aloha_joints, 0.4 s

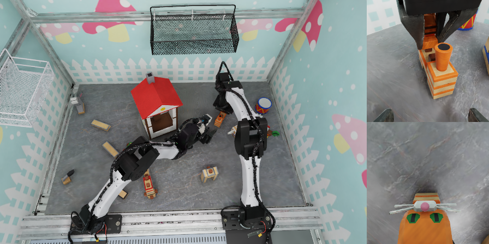R joints 7 135 121 -65 9 37, 505 -267 60, 20 -13 -97, -52 -86 1, 30. L joints -49 143 89 37 -2 0, 432 -187 36, 65 -70 -30, -74 -68 0, 76. Camera -105 -27 986, 51 -3 -86, -3 -100 2
[-0.862, 2.498, 1.554, 0.651, -0.032, -0.003, 0.81, 0.118, 2.363, 2.115, -1.130, 0.149, 0.653, 0.32]

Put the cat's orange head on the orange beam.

[-0.862, 2.498, 1.554, 0.651, -0.032, -0.003, 0.82, 0.121, 2.365, 2.102, -1.120, 0.150, 0.655, 0.00]
